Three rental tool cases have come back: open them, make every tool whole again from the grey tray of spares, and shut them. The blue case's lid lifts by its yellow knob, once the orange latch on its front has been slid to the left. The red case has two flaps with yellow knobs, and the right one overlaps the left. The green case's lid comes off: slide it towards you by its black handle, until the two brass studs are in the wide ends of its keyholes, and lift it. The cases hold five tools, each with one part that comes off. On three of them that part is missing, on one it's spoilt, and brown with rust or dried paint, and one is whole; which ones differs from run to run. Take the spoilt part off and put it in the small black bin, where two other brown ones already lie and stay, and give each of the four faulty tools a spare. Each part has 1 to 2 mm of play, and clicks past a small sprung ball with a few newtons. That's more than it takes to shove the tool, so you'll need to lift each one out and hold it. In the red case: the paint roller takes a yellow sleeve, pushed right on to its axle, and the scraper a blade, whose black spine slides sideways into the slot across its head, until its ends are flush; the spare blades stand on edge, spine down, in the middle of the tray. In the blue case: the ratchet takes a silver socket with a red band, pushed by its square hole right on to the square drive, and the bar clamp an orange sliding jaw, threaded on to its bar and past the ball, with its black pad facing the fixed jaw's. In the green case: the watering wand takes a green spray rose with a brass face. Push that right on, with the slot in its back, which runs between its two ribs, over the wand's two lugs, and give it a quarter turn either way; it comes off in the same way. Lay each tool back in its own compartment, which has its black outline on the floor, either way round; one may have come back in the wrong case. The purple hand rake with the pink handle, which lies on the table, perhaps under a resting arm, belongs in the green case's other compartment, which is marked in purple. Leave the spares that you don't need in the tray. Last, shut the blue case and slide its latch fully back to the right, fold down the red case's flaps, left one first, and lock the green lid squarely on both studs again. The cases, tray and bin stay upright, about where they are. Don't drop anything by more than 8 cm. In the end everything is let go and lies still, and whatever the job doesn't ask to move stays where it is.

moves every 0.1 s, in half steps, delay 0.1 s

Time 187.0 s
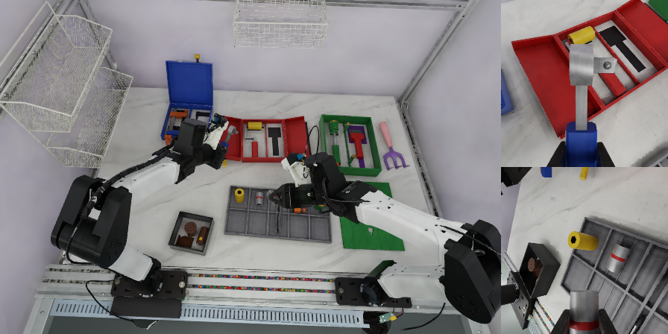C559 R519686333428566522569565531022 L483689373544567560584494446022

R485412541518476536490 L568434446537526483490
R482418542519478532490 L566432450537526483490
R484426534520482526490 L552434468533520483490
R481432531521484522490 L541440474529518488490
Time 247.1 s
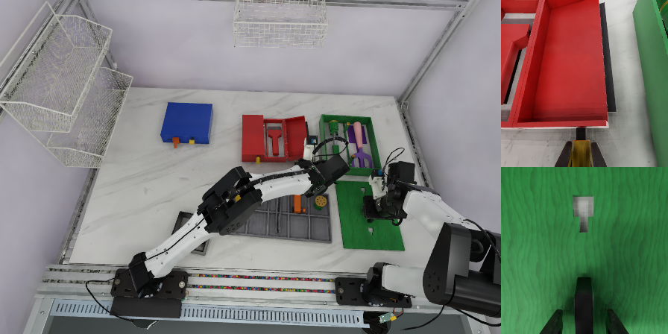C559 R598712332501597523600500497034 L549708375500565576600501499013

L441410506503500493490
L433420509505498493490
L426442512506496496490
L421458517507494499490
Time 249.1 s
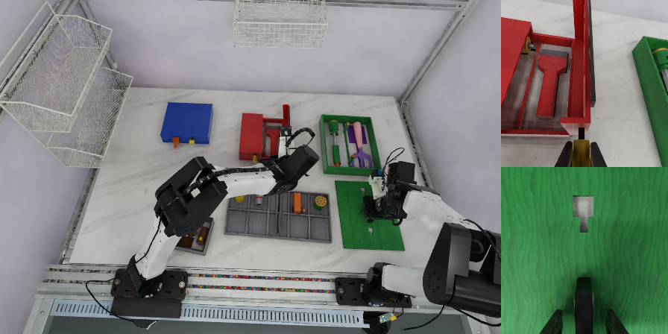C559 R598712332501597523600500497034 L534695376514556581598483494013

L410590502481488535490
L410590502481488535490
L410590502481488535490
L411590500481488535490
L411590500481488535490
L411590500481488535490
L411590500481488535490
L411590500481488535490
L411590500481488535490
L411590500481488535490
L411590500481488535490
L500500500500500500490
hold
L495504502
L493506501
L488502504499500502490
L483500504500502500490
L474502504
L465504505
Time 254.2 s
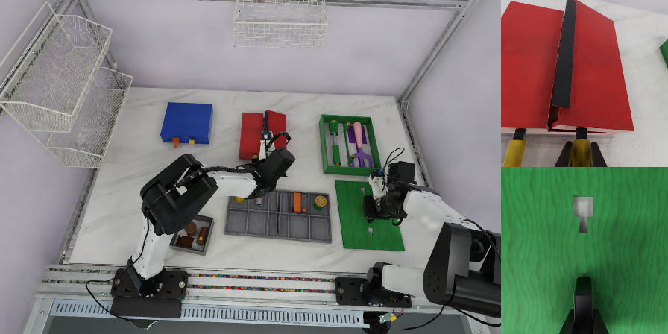C559 R598712332501597523600500497012 L521701377515557581598482495013

L491518505502498505490
L490522504502498505490
L490522502501498507490
L490520502501498507490
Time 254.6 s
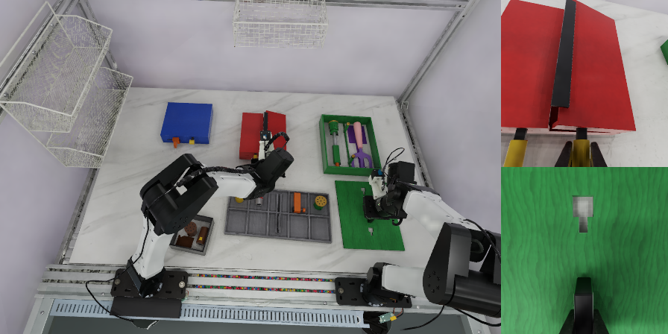C559 R598712332501597523600500497012 L520702377515557581598482495013

L492520503501498507490
L492520503501498507490
L492520503501498507490
L492518503501498507490
L492518503501498507490
L492518503501498507490
L492516503501498507490
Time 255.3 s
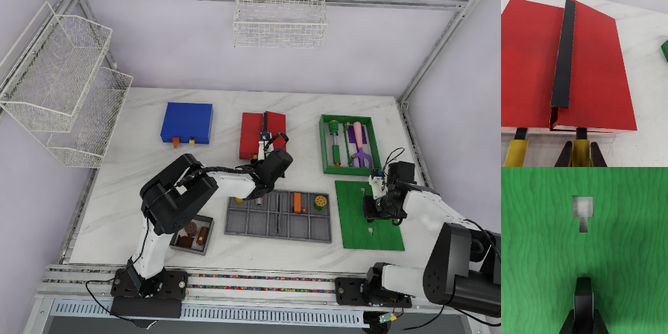C559 R598712332501597523600500497012 L520703377515557581598482494013

L495514502502498505490
L497508503
hold
hold
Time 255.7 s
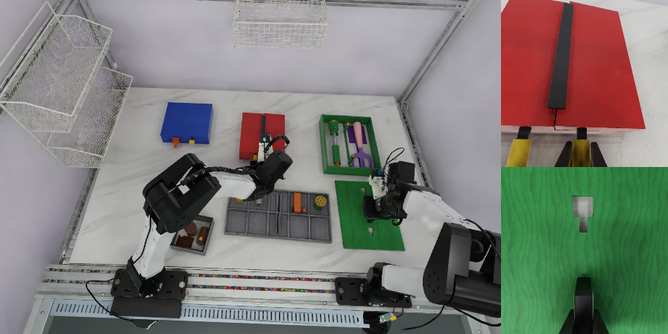C559 R598712332501597523600500497012 L519705377513557581599485494013

L501496503
L501496503
L501496503
L501496503
L501496503
L501496503
L501496503
L501496503
R500486500507500499490 L501496503501498498520
R500472500517500496490 L501496503501498498520
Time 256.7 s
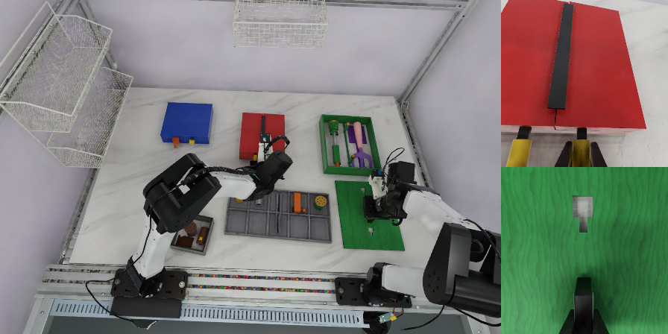C559 R598712332501597523600500497012 L519705377513557581599486495014

R499446502531500493490 L502486484501502498517
R500428500541500491490 L505480463500508500500
R499436502534502492490 L488468441497504501500
R499454502522504494490 L473450428497500501500
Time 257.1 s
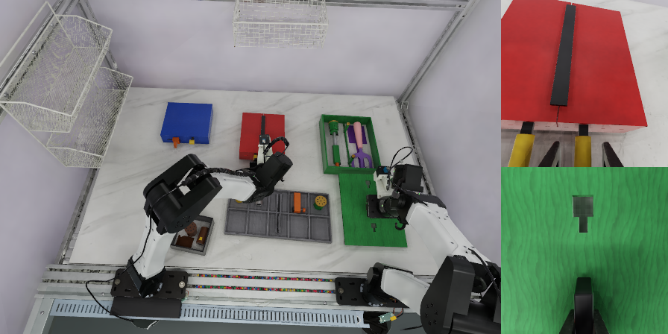C559 R598703333505592540600496496012 L518706375512557581599486495031

R500478500510504498490 L470438442
R495480517497504501490 L459434448500492500500
R491468542490506502490 L446444447496490505500
R489462552490506502490 L447458450492492508500
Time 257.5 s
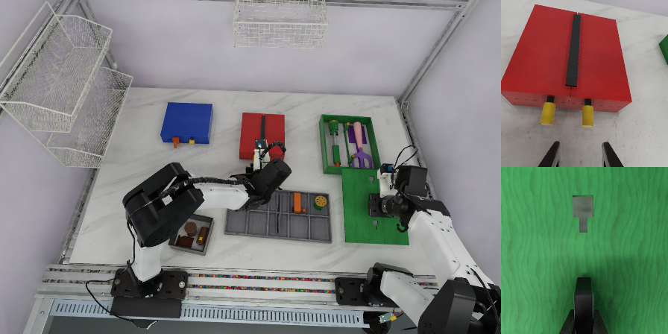C559 R598699334506590542600496495012 L515697367512555583599484497031

R489458567493506501490 L440454473496490505500
R488460564492504503490 L432452498497486501500
R488466560490504502490 L432456508498486499500
R487472568490502502490 L431468530497488501500
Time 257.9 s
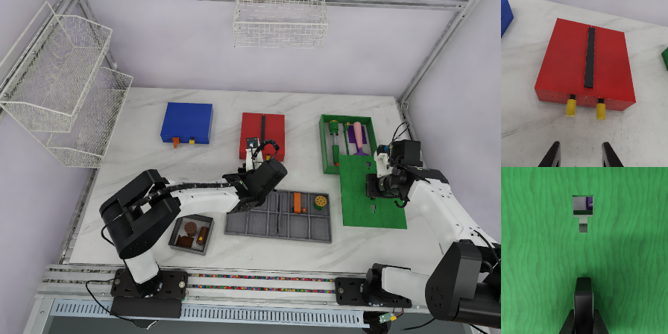C559 R596693346505593537600497494012 L508689364507555583599483502031

R484478569488502504490 L437480543497492503500
R487484562488502504490 L449490539493496506500
R487492562488502504490 L459498548494498504500
R486496559488502504490 L469502554495498502500
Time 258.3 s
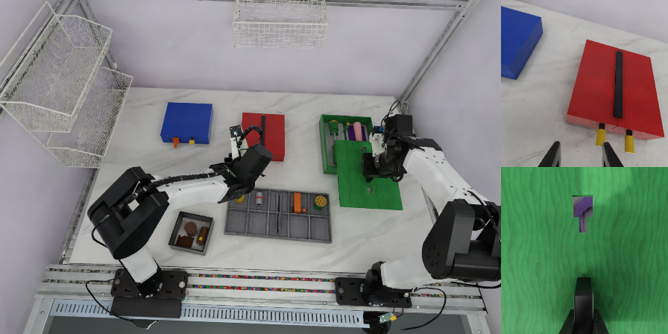C559 R594690358503595531600498494012 L497686372499554584598483513031

R484500560486502503490 L474504563496496500500
R485502557490502502490 L488504545
R487500547493500501490 L504498521496506500500
R491500537 L514494504496510498500
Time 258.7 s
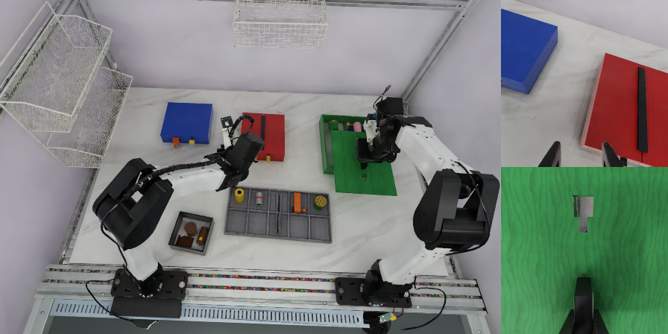C559 R593691369502596526600500494012 L490688380492555583597484520031

R491498531 L517492501496510498500
R492498525 L515492500496510498500
R492498520 L515492500496510498500
R492498518 L512494498497508501500
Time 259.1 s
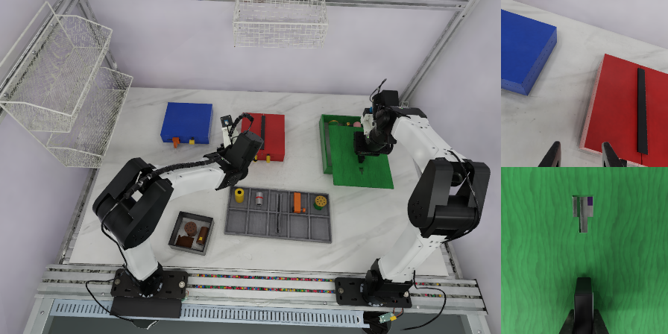C559 R592691375502597525600500494012 L491688381494555583597483518031

R493498517 L508496497497506501500
R493498517 L502498496
R495498517500498500490
R495498513 L498496499
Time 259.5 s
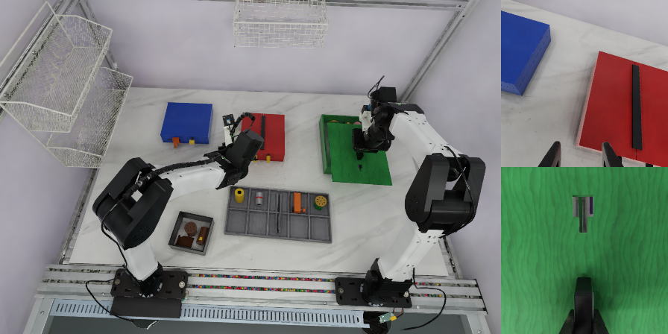C559 R591692378502597525600500494012 L492688381496556583597484515031

R495498507 L500494500
R494496504 L500494500
R495496502 L500492500
R495496502 L497494501
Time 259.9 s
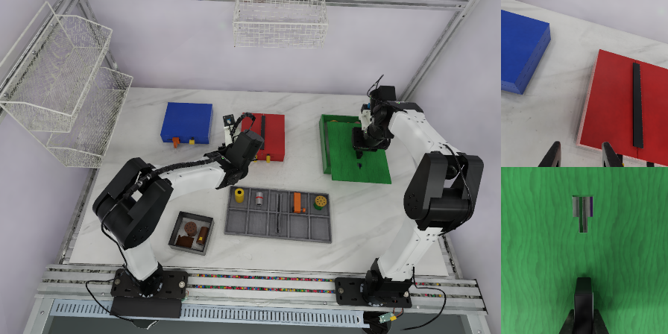C559 R591692379502597525600500494012 L492688380496557582598484515031

R495498502 L497494501
L499494502
L500494500
L500494500
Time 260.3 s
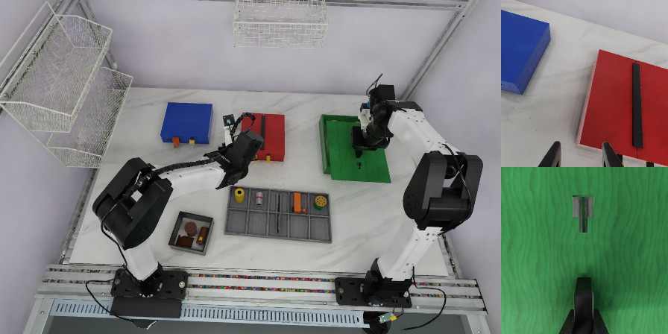C559 R591691379501597525600500495012 L492688380496557582598484515031

L499496502
hold
hold
hold
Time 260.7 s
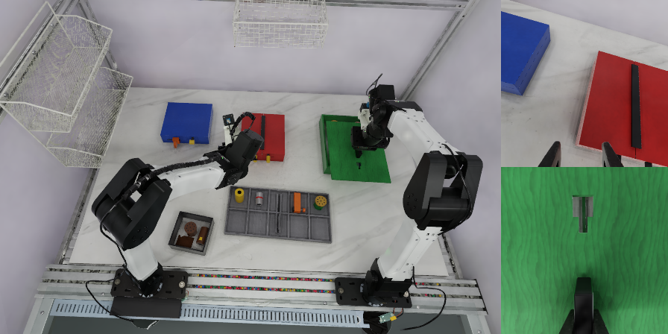C559 R591691379501597525600500495012 L492687380497556583597484515031

R502504527
R503508551504500500490
R503510549
R504512543
R503508540
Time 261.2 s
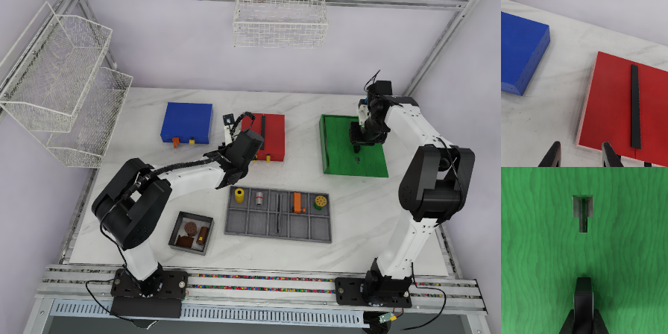C559 R591693385501597525600500495012 L493687380497556583597484515031

R503504545
R504512528
R502520512
R501514503
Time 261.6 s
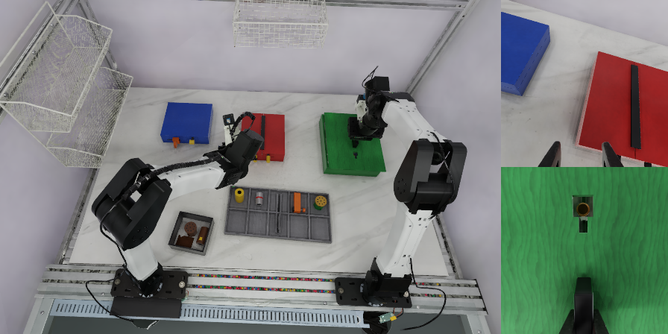C559 R591695391501596527600500495012 L493687381497556583597484515031

R501510503
R501512503500500500490
R501518503498500499490
R501522503
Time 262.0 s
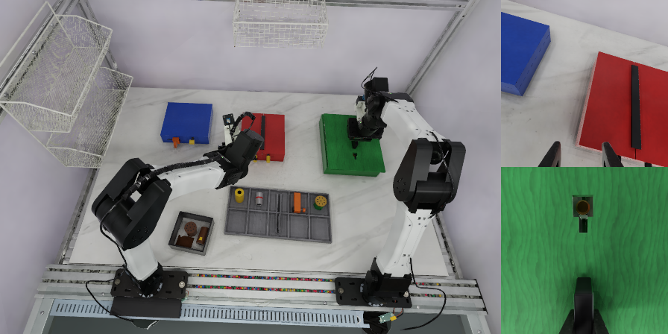C559 R591696391501597526600500494012 L492687381496556583597484515031

R501524503496500500490
R502520505
R502524505
R501522503497500501508
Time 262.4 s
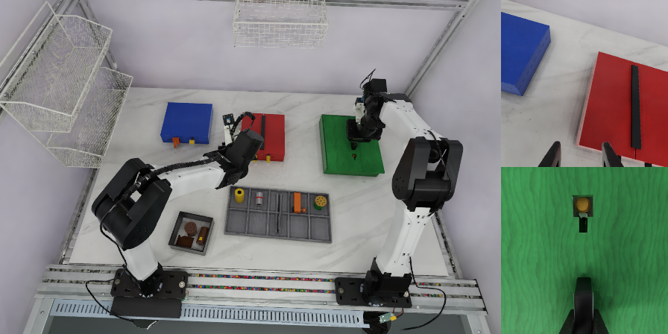C559 R591698391501597524600500494012 L492687381496556583597484515031

R502514501
R502506501
R502506501
R502506501
R502506501
R502506501
R503506499
R503506499
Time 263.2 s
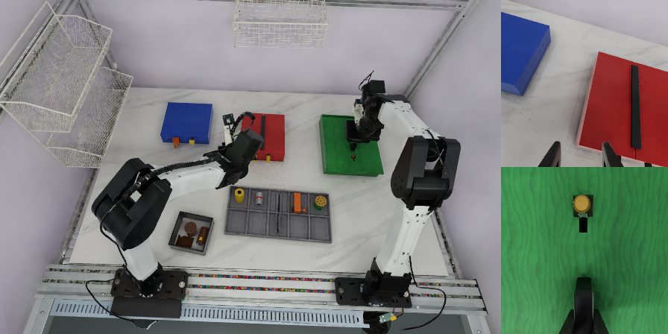C559 R591700392501597523600500494012 L492687381496556583597484515031

R501504498
R499504497
R500504496
R500504496
R500504496
R499504497
R500504496
R500504496
R500504496
R499504497
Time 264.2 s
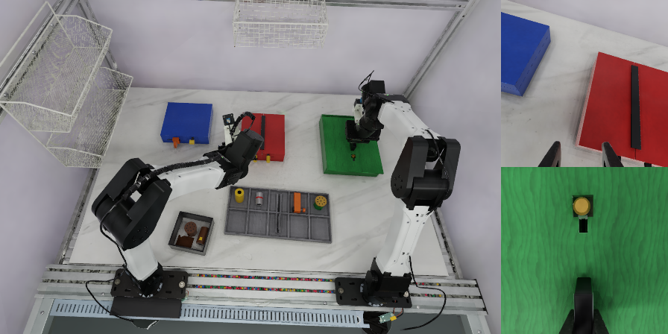C559 R591700392501597524600500494012 L492687381496556583597484515031

R499504497
R501502503498498499490
R501500509501500498490
R500500515
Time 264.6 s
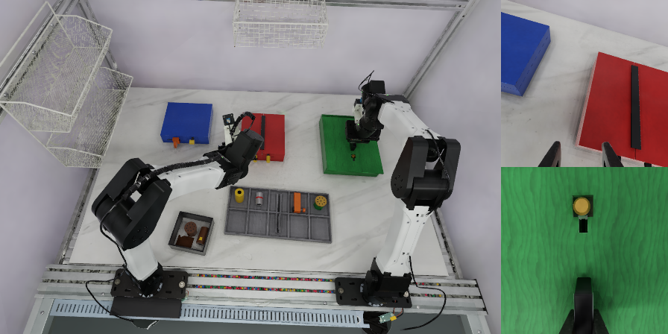C559 R591700392501597524600500494012 L492687381496556583597484515031

R502498520503500499490
R504498521
R503494525504500500490
R501494529
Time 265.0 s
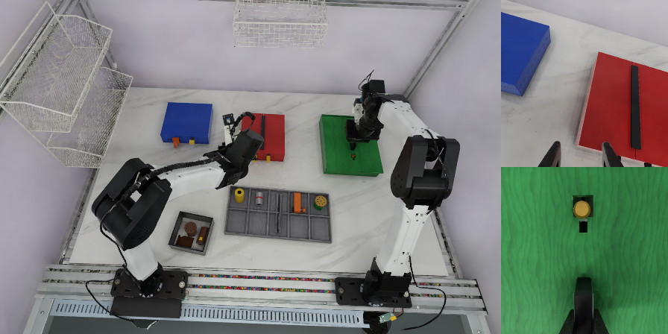C559 R591700393501597524600500495012 L492687381496556583597484515031

R503492529507500499490
R503492525507500499490
R502492520507500499490
R502492520506500500490
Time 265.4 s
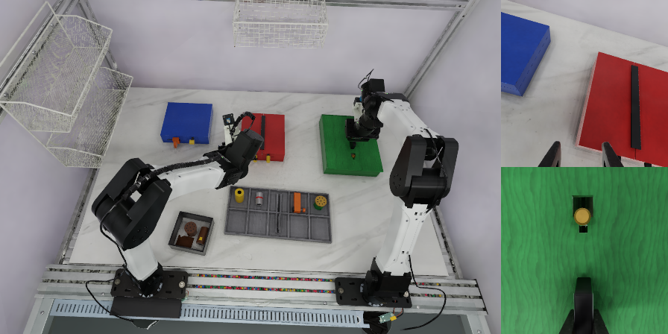C559 R591700394501597524600500495012 L492687381496556583597484515031

R502492520507500499490
R502492520507500499490
R500492522
R502492520
R502492516
R502494512
R500494511
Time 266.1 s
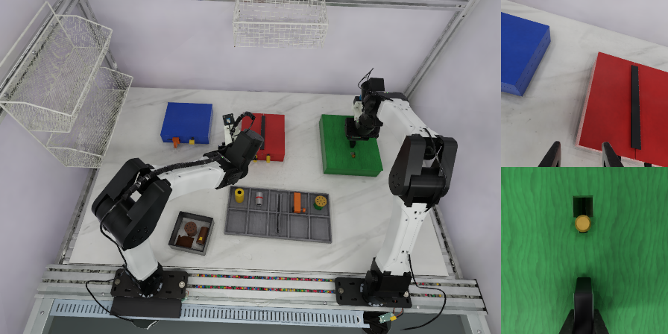C559 R591700395501597525600500495012 L492687381496556583597484515032

R500494511
R500494511
R502494512
R501494509
R502494505
R500496504
R500496504
R500496504
R500496504
R500496504
R500496504
R500496504
R500496504
R500496504
R500496504502500501525
R500496504502500501525
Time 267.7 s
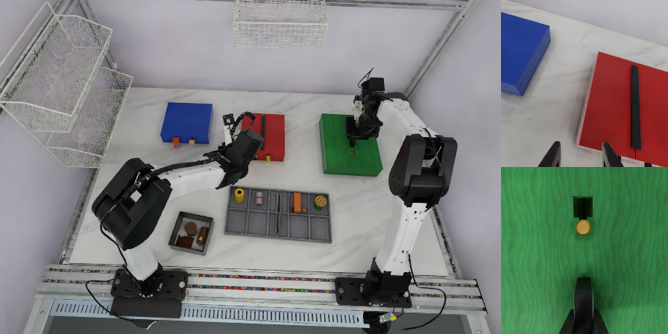C559 R592700396501596526600500495014 L492687381496556583597484515032

R499498497497500501519
R498514469485500500500
R499522456480500500500
R499522456480500502500
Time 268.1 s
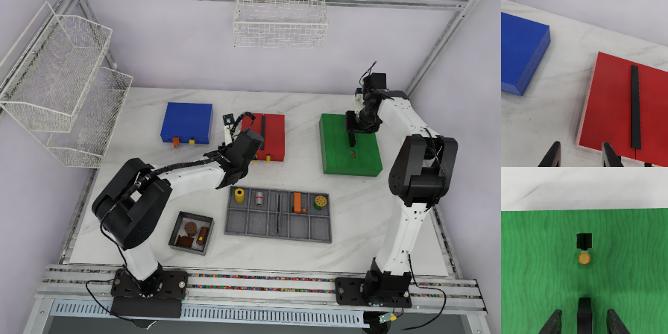C559 R592696402502594535600500495035 L492687381496556583597484515032

R498510458482500501500
R498496462487500501500
R499472471496500500500
R500450480504500500500
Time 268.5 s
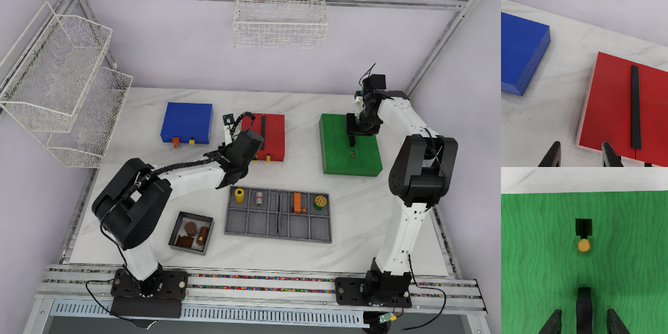C559 R592698399502595530600500495035 L492687381496556583597484515032

R498432473507500499500
R497418464509500499500
R496408436509500499500
R497408414
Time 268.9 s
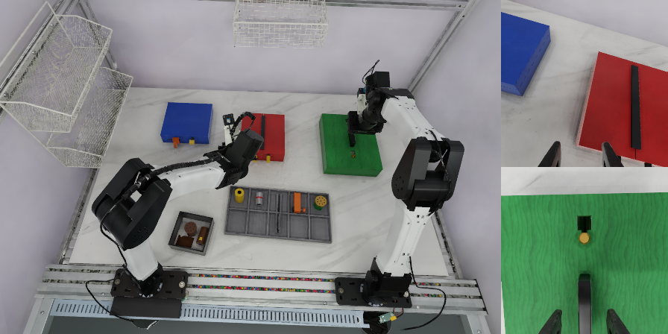C559 R592691397502594533600500495035 L492687381496556583597484515032

R496432427
R499454456
R498482478
R500500480494500500500
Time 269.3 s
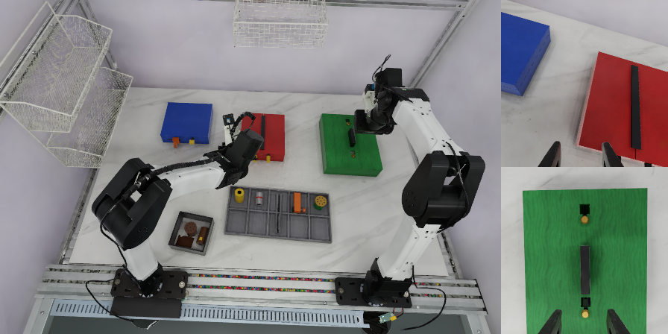C559 R591680389502593537600500495035 L492687381496556583597484515032

R500500480
R499500482
R500500485
R500496489
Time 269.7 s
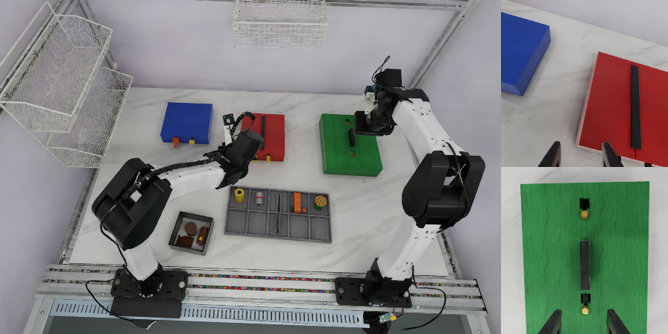C559 R591681388502594535600500495035 L492687381496556583597484515032

R502492494
R501488498
R500488500
R500492500
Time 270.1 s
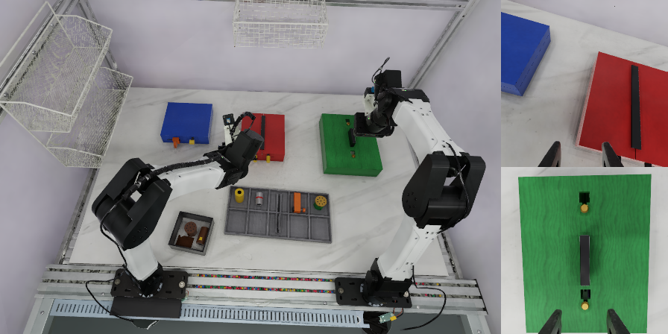C559 R591681387502594534600500495035 L492687381496556583597484515032

hold
hold
hold
hold
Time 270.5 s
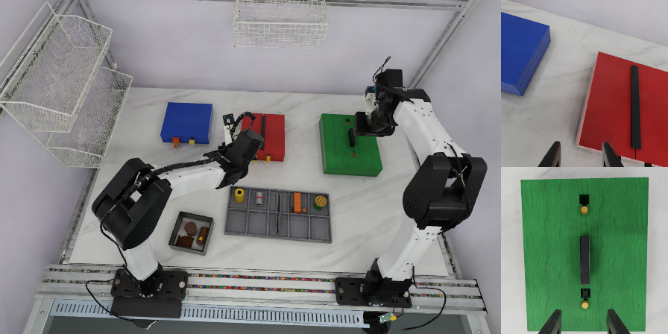C559 R591680387502594535600500495035 L492687381496556583597484515032

hold
hold
hold
hold
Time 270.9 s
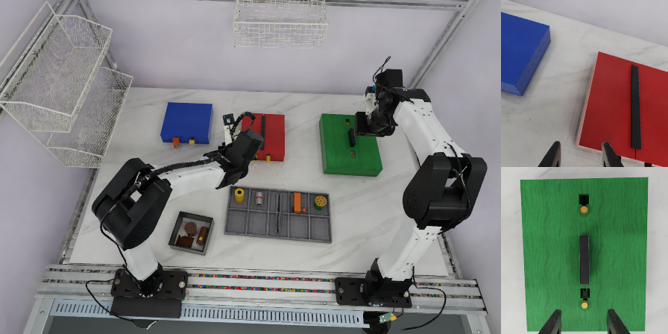C559 R591680387502594535600500495035 L492687381496556583597484515032

hold
hold
hold
hold
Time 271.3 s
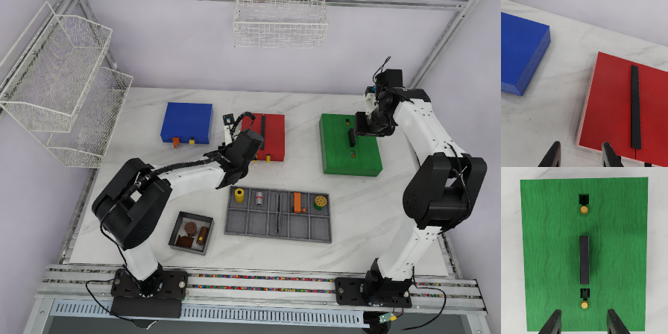C559 R591680387502594535600500495035 L492687381496556583597484515032

hold
hold
hold
hold
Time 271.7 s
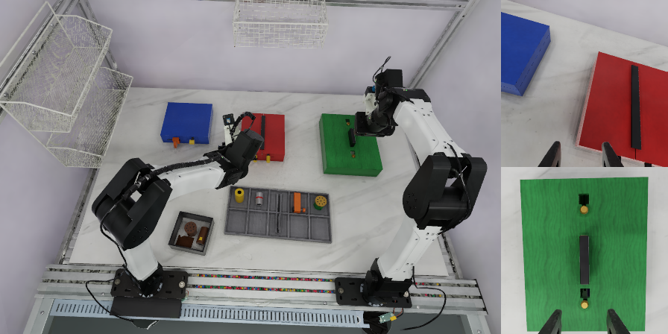C559 R591680387502594535600500495035 L492687381496556583597484515032

done
